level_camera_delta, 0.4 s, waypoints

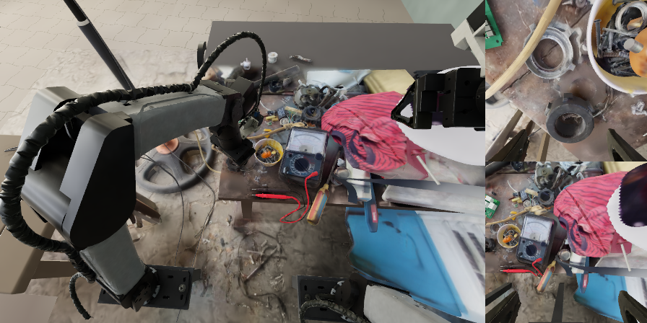R 282 241 202, 3 87 49, 100 -1 -5, 93. L -32 515 287, 8 99 8, 73 0 -69, 74. Camera 564, -2 89 46, 100 2 0

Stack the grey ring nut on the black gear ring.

R500500500500500500501 L505493546526432488491
